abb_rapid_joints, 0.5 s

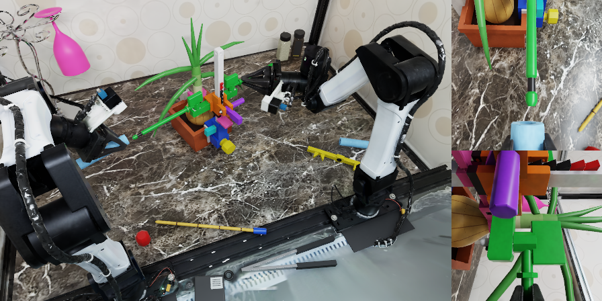R joints 6 102 41 62 -62 -90, 380 -117 195, 38 92 1, -2 -1 100, 9. L joints 11 82 72 -75 43 82, 268 247 200, 20 -65 -74, -95 -31 2, 23. Camera -237 166 730, 59 -21 -78, -34 -94 0
T_ROB_R: MoveAbsJ [5.9,101.7,40.5,61.9,-61.9,-90.5], vmax, fine, tool0;
T_ROB_R: g_MoveTo 9.4;
T_ROB_L: MoveAbsJ [11.1,81.9,71.9,-74.9,42.6,81.8], vmax, fine, tool0;
T_ROB_L: g_MoveTo 23.3;

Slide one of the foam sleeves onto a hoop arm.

T_ROB_R: g_MoveTo 0.0;
T_ROB_L: MoveAbsJ [8.2,80.8,70.2,-71.8,41.4,77.8], vmax, fine, tool0;
T_ROB_L: g_MoveTo 0.0;
